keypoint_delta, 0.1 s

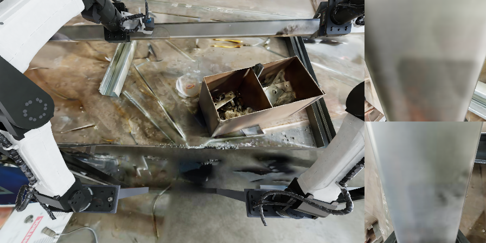R 436 363 475, 4 87 49, 1 49 -87, 48. L -197 386 481, 2 86 51, 1 51 -86, 47. Camera 551, 0 93 37, 100 0 0

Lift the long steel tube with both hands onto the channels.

R507538514490525457489482530 L503528515494483527495531450
